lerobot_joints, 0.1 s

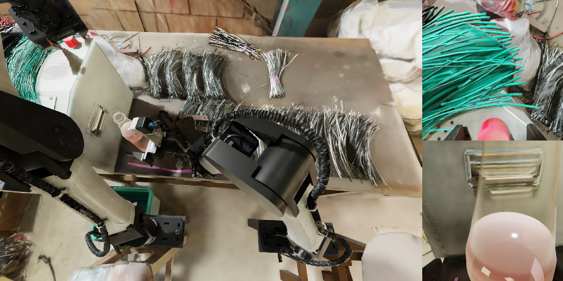R joints 53 128 53 72 -30 -1, 248 259 91, 13 99 -5, 99 -13 -1, 94. L joints 19 116 131 -77 -9 -17, 434 385 264, 39 30 -87, 62 -79 0, 56. Camera 60 16 552, 37 4 -93, 4 -100 -3
{"right_j1.pos": 53.1, "right_j2.pos": 128.0, "right_j3.pos": 53.0, "right_j4.pos": 72.0, "right_j5.pos": -29.6, "right_j6.pos": -1.0, "right_grip.pos": 100, "left_j1.pos": 18.6, "left_j2.pos": 115.5, "left_j3.pos": 130.8, "left_j4.pos": -77.2, "left_j5.pos": -9.5, "left_j6.pos": -17.2, "left_grip.pos": 59}

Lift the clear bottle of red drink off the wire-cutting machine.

{"right_j1.pos": 53.0, "right_j2.pos": 127.8, "right_j3.pos": 54.4, "right_j4.pos": 69.8, "right_j5.pos": -28.2, "right_j6.pos": -1.0, "right_grip.pos": 100, "left_j1.pos": 18.8, "left_j2.pos": 115.4, "left_j3.pos": 130.5, "left_j4.pos": -77.8, "left_j5.pos": -8.7, "left_j6.pos": -16.6, "left_grip.pos": 58}
